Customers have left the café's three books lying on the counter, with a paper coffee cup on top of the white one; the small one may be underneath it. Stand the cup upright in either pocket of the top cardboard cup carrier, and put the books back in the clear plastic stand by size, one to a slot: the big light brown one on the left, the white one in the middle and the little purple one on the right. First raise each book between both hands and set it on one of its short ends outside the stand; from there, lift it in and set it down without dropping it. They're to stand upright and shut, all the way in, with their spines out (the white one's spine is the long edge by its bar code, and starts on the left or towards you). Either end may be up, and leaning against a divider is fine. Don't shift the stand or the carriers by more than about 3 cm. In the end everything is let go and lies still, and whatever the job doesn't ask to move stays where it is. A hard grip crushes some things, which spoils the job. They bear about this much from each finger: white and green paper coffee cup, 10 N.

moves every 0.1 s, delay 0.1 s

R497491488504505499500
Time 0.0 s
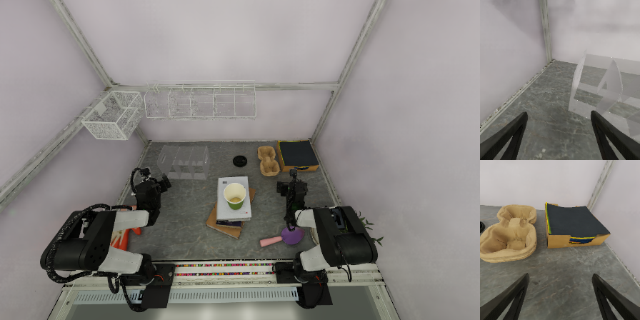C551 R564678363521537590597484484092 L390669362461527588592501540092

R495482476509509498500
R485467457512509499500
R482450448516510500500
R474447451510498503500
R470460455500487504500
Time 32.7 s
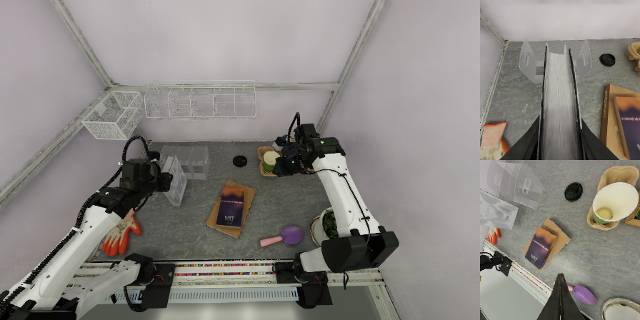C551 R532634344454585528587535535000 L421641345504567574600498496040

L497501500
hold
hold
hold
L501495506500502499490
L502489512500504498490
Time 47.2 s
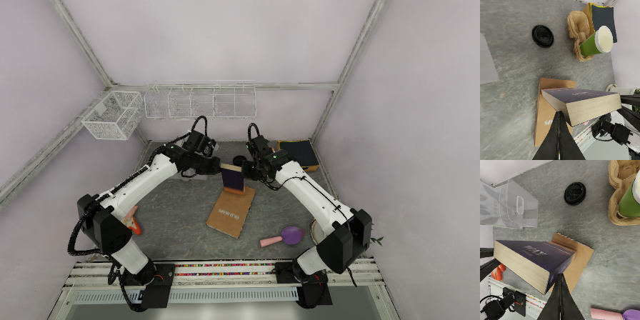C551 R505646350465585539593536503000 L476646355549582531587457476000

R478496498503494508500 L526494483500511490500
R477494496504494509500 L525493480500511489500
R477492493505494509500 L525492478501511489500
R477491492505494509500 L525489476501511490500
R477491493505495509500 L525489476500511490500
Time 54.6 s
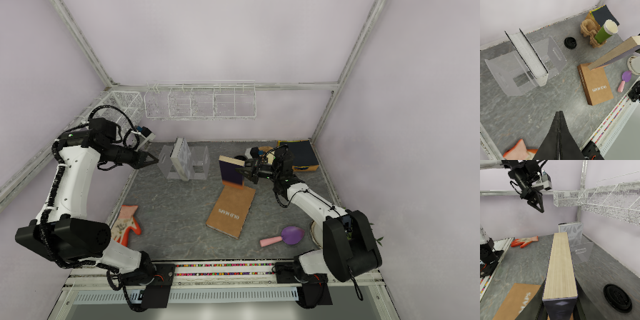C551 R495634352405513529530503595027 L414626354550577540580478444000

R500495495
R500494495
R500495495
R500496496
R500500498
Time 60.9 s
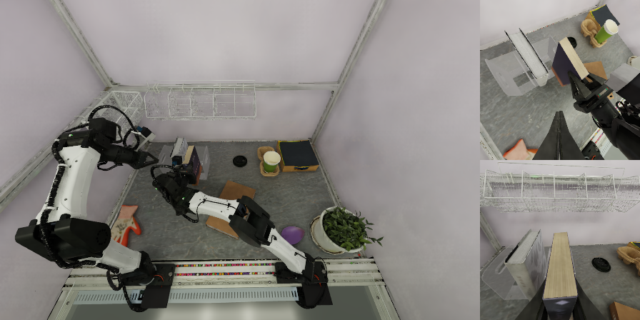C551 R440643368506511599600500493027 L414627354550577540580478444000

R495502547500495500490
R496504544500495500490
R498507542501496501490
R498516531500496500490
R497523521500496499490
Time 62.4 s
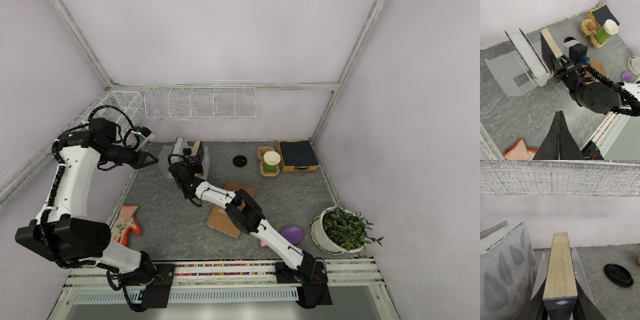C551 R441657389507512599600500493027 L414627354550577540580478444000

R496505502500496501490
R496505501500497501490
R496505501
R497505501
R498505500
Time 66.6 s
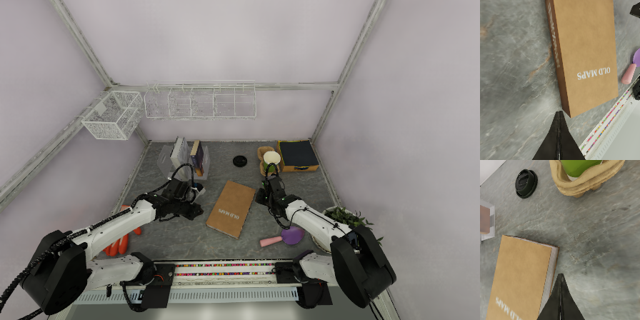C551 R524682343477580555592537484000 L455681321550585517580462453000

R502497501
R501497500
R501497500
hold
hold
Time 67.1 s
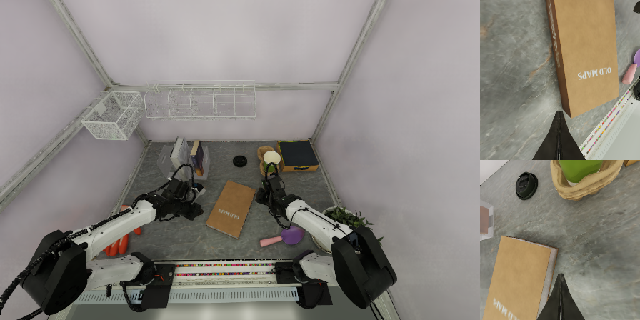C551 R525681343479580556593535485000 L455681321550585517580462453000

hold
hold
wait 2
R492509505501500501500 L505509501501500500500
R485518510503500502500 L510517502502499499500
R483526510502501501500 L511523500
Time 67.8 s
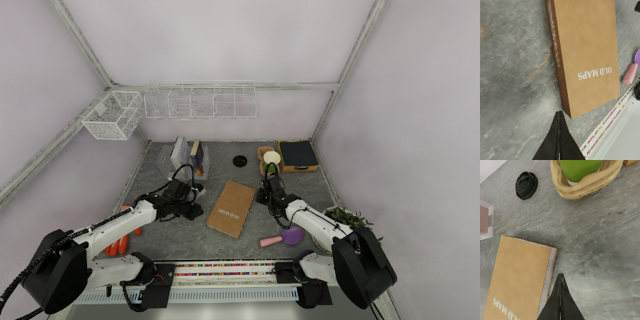C551 R524681343479580556593534485000 L455683321550585516580462453000

R486530508 L511523501502498499500
R492528504500502501500 L509516504502498499500
R496525502 L509513505502498499500
R496518502 L508506505502498499500
R495513502 L509502503502498499500
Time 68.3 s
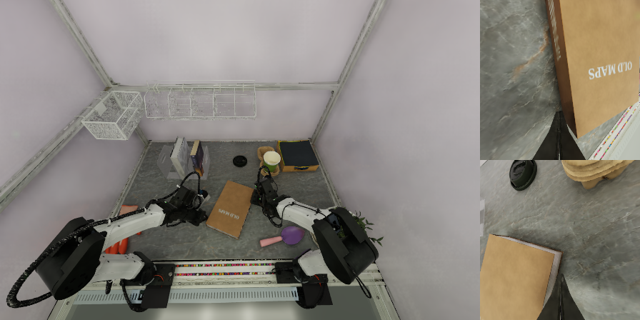C551 R519690345479581555593534486000 L458692318549586514580462453000

R493510502 L509499502
R493508502 L508498502
R491505504 L508498501501499499500
R489501507501501501500 L509498500
R485496510503500503500 L512496499501501496500
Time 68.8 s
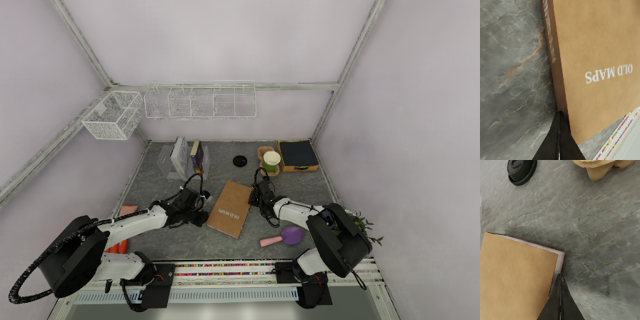C551 R517692345480581555593533485000 L461693318548586516581464454000

R479492510504497506500 L514494499501501495500
R474488513505494509500 L517491498501501493500
R470485515506491511500 L519489497502500492500
R471486517506488510500 L520488498502498491500
R472487518506486510500 L520486499503496491500
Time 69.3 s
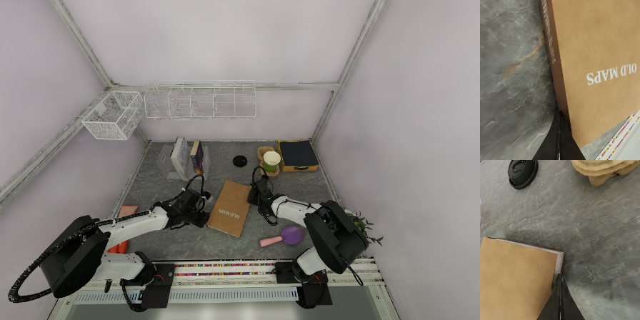C551 R516692347481581556594532486000 L461694317546587518583465457000

R472489519505484509500 L521483501503494491500
R472490519504483509500 L521482503504492490500
R471491520504482509500 L522482504504491490500
R472492518503481508500 L521481506505489490500
R472494517503480508500 L522481507505488491500
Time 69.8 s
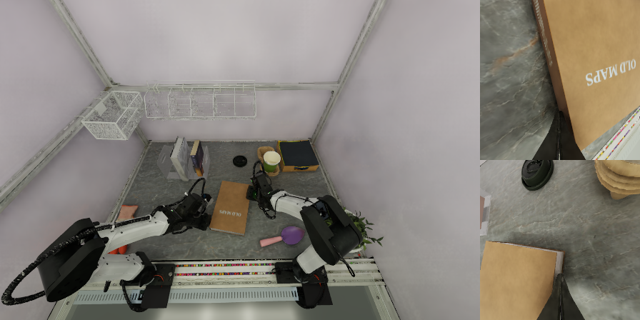C551 R513691353474580554594533496000 L464694315545586522586464465000

R473495515502480507500 L523480508505487490500
R473496514502480507500 L523481510505486490500
R473497513501479507500 L524481511505486490500
R473498511500479506500 L525480512505486490500
R474499510500479506500 L526480513505485491500
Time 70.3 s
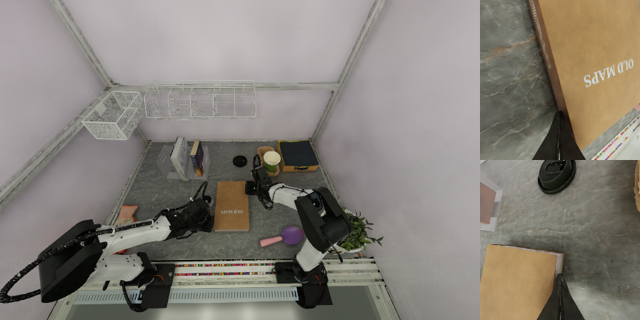C551 R509690359465579550593534512000 L467693313542586529590464478000

R475500507499480506500 L527480514505486490500
R476502505499481506500 L529478516506486490500
R476502504498482506500 L529477516506487490500
R477503503498482506500 L530476516506487490500
R478504501497483506500 L529476516505489490500
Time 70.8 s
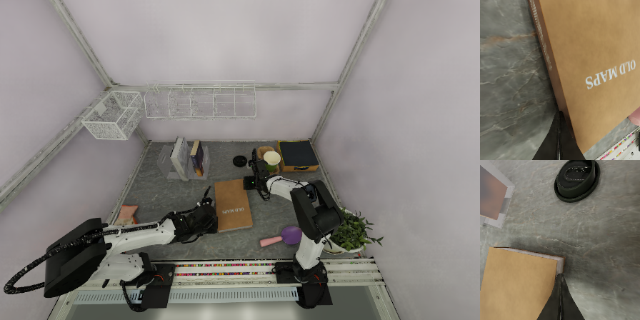C551 R505689365457579544590534526000 L471694312537586535593464491000

R479504499497484506500 L527476516505489490500
R481505497497486505500 L525477516506491490500
R483506496497488505500 L524478515506493491500
R487508494496491504500 L519481514505495493500
R490509493496493504500 L515484513505496495500
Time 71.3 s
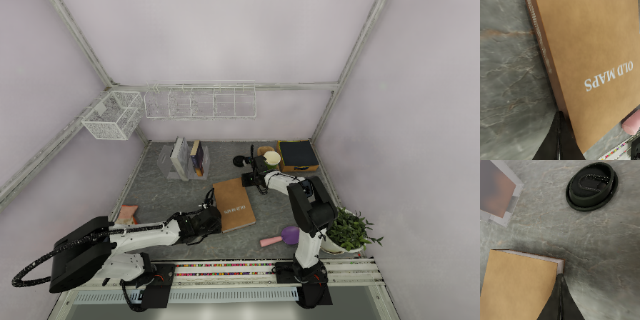C551 R502689369453578541587534536000 L474694312534586538593463500000

R495511492495494502500 L508487511504497497500
R500512492495496501500 L503489509503498499500
R508513491493496500500 L493492505502498502500
R516514491492497500500 L484494502500498504500
R521505491492497500500 L477485500500498504500
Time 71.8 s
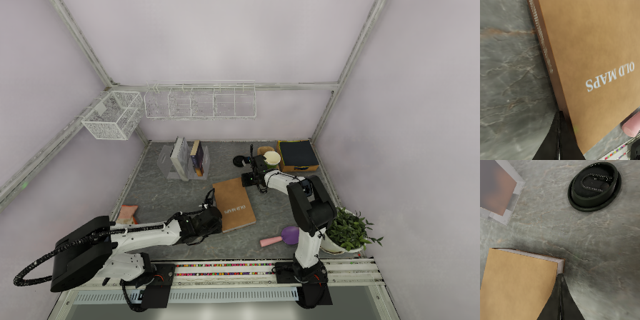C551 R502689368453579539587533538000 L473694312533586538593464502000

R525493494493498500500 L472475499500498503500
R521477499497499502500 L474465501502498501500
R516462503500498503500 L479460502503499500500
R508467501501498504500 L486472501
R503479498500497503500 L492482503
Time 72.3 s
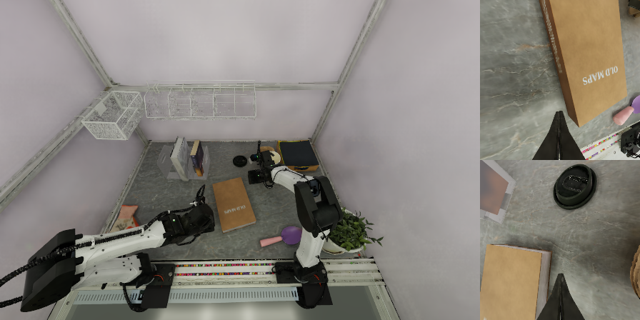C551 R511684370455581537588533535000 L467684312533585540593463503000

R501496492498497503500 L496490504
R501503491496497502500 L497492505
R500502493497498502500 L499491506
R500502493497498502500 L500490506
R500502495498499502500 L501491505
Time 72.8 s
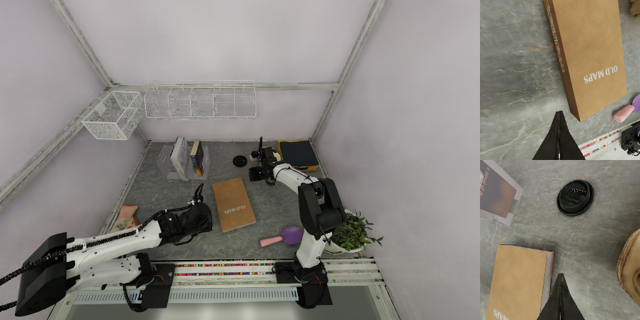C551 R511680370454581537587533537000 L465682311531586540594465503000

R501501497 L501493503
R501501497 L500496502
R501502497 L500497501
R500502497
hold
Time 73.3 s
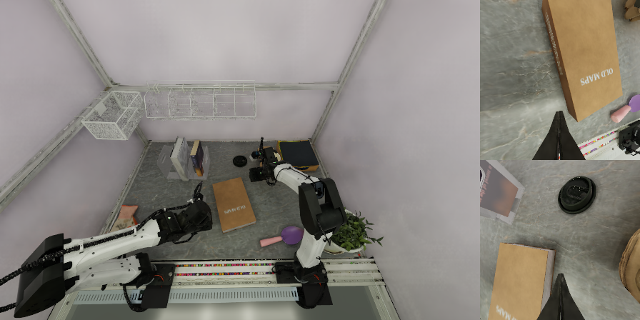C551 R511680369452580535586535537000 L465680312532586541593464502000

hold
hold
hold
hold
hold
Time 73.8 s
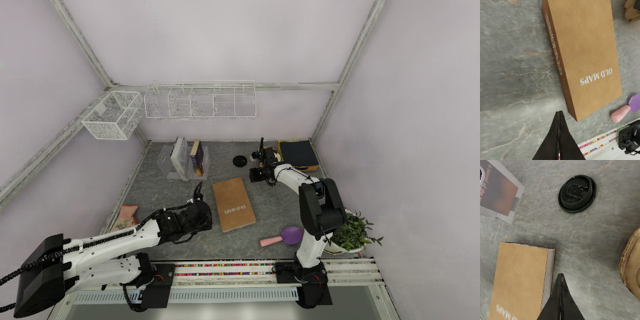C551 R511680369452580535586535537000 L465680312532586541593464502000

hold
R504500486500499500500 L506503494507494501500
R508499472 L512506488514489503500
R513498450501497500500 L510506489513490503500
R516494439502496501500 L499509498509489502500
R515496433503495501500 L489509508505489502500
R514499434503494501500 L489509506503492502500
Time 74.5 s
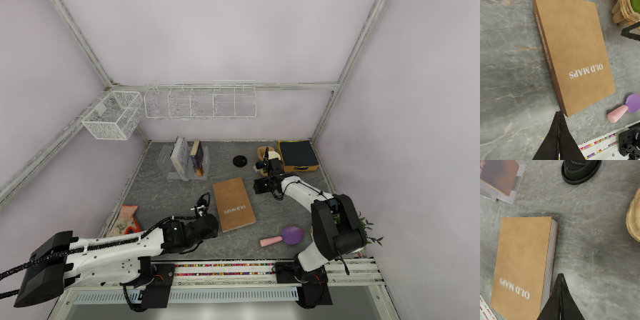C551 R517681350452581533586535538000 L470679308530581551593464502000

R511506436502494501500 L491510503502495503500
R508511436500493501500 L491511502501497503500
R504510457499495500500 L493510501501498503500
R500507478498496500500 L496507500
R497504494498497500500 L499502500
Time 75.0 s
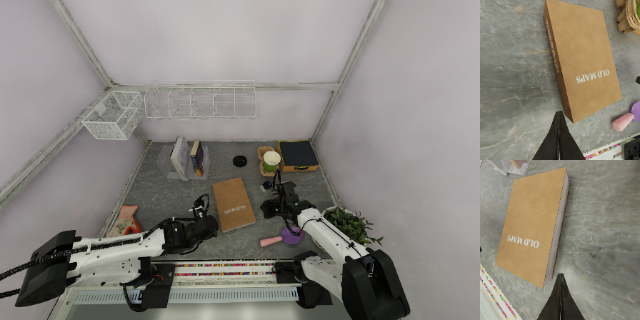C551 R522681326449579534583535543000 L468681309526580554594466506000

R497505497497498500500
R497505497497498500500
R497506497497499500500
R498505497497499500500
R498503498
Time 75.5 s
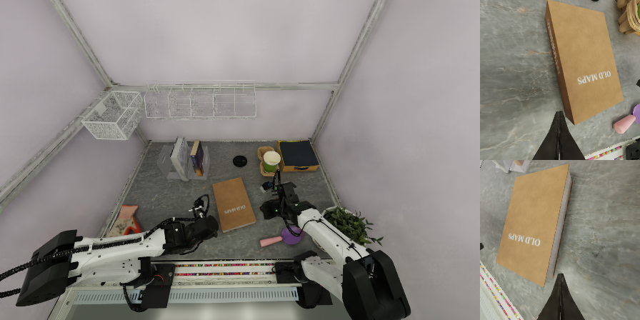C551 R522682326449579533583535544000 L468681310525580555594466507000

hold
hold
hold
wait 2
R495510499 L504512501
R490521497 L509522502
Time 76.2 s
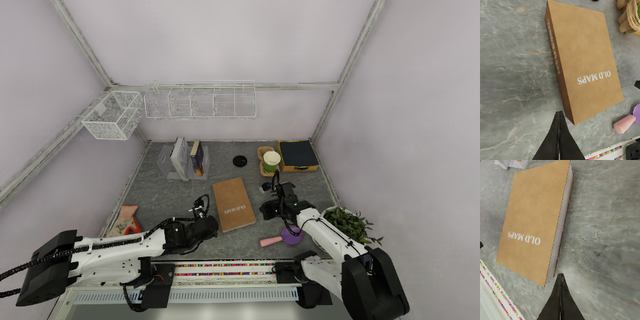C551 R521682325449580531582536544000 L468682310525580555594466507000

R488528497 L512528503
R490528501502502500500 L515526504
R493518509505504500500 L516516504501500496500
R494511513507504500500 L516511504502500495500
R495504513507505500500 L515504503502500496500
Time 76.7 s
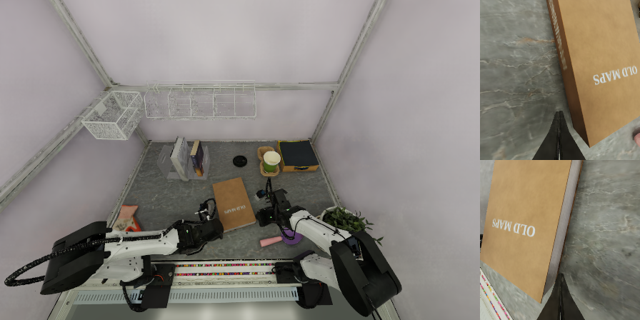C551 R517693320448582525581538545000 L470693310522582553595470507000

R494501511506504500500 L514501503501500497500
R494499508505504500500 L514498503
R493500507504504500500 L515496505501500497500
R491499505503503501500 L518493506502500497500
R488498503503502502500 L519492506502500496500
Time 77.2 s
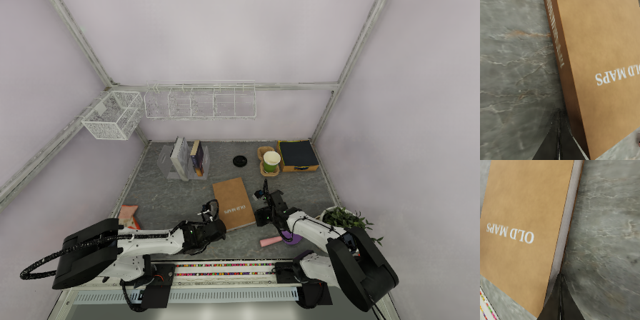C551 R515695322450582529583535544000 L472695311522582553595469507000

R486496502503500504500 L523488506502501494500
R485494501503499506500 L525484507503501491500
R481491500503496509500 L535474508505501486500
R477489498504494511500 L546465511507502480500
R469484494503490515500 L561450513509503472500
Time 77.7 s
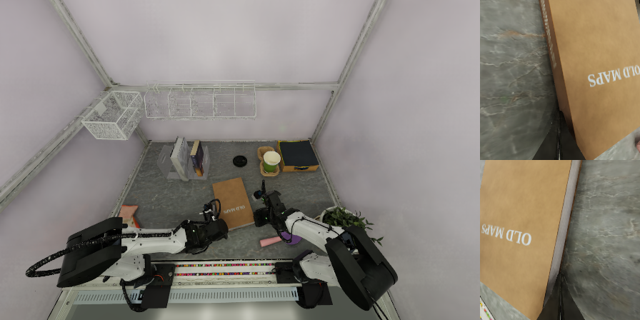C551 R514695321452582530584533542000 L473695311522581554595469508000

R461479490503486519500 L576435515510505464500
R454474485502483523500 L590419517512507456500
R447468480501479527500 L602403518514508448500
R445461483503479527500 L603396519515508447500
R444453486505478528500 L602388521516507446500
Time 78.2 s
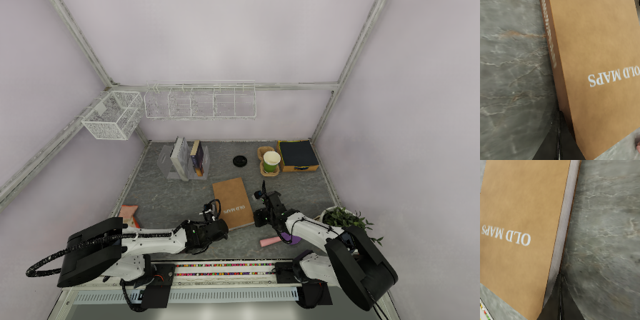C551 R514695322452582531584534542000 L473695311522581554595469508000

R441439491508477529500 L602376522517507445500
R438426495511477531500 L602364524518507443500
R438418495510477531500 L600358525518507443500
R439414495510477530500 L597354525518507443500
R439411495509477530500 L595352525518508444500
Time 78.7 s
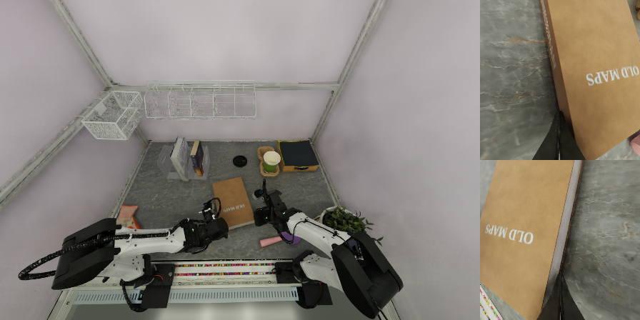C551 R514691322451581532584534542000 L473691312521581554595470509000

R440410493509477530500 L593352525517508444500
R441406491509476530500 L591350523517508445500
R442403489508476530500 L589349521516508445500
R444401488507477529500 L585350520516509447500
R447401487507478528500 L581353518514510449500
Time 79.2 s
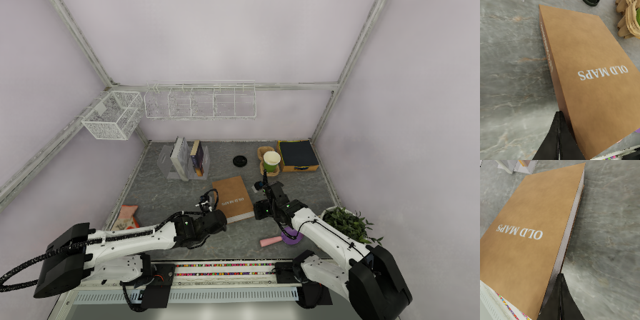C551 R513676325452581534584533542000 L472677314520581555595470510000

R449408492504479526500 L575360520514510453500
R451415496502481524500 L569368522513511457500
R450422503501481522500 L563382531512512461500
R450429510500481521500 L556395537511512465500
R449436520500482520500 L549408546510513469500
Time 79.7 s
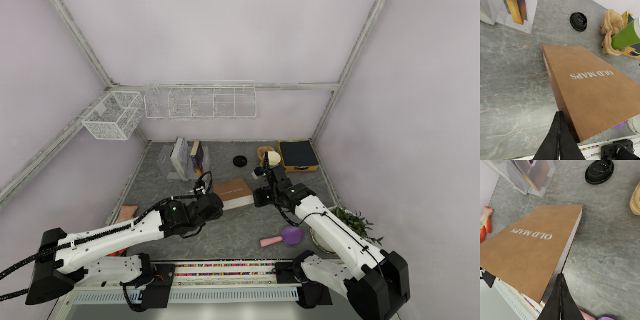C551 R512657331452581535585533541000 L471658321520580557594469511000

R449441527501483519500 L544420552510514474500
R450450530501483518500 L538432556509514478500
R451458532500484516500 L533443556509515481500
R450466529500484516500 L533452553509515482500
R450473525499484516500 L534459550509516482500
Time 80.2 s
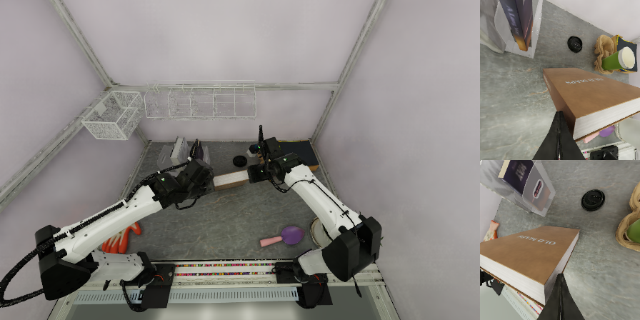C551 R507645350452581535585533541000 L466645339521580557593466513000

R451478518499484516500 L535466544508516483500
R451482514498484516500 L536469540508517483500
R453485506497484515500 L538472532508516484500
R454487499497484515500 L540474526508516484500
R456488491496484515500 L542475517507516484500
